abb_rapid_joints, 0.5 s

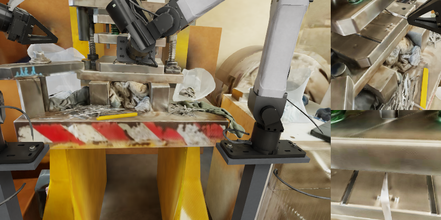R joints 73 91 55 -1 60 36, 247 16 184, 94 14 -32, 13 -99 -5, 4. L joints 21 38 44 -63 64 65, 175 221 232, 55 -75 -38, -83 -53 -16, 29. Camera -417 6 274, 92 -14 -37, -13 -99 6
T_ROB_R: MoveAbsJ [72.9,90.5,55.3,-1.4,59.7,35.9], vmax, fine, tool0;
T_ROB_R: g_MoveTo 4.5;
T_ROB_L: MoveAbsJ [21.0,37.8,43.9,-63.4,64.0,65.2], vmax, fine, tool0;
T_ROB_L: g_MoveTo 28.7;

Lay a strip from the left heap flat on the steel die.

T_ROB_R: MoveAbsJ [69.5,97.4,59.6,-2.3,59.8,36.4], vmax, fine, tool0;
T_ROB_R: g_MoveTo 0.0;
T_ROB_L: g_MoveTo 29.1;
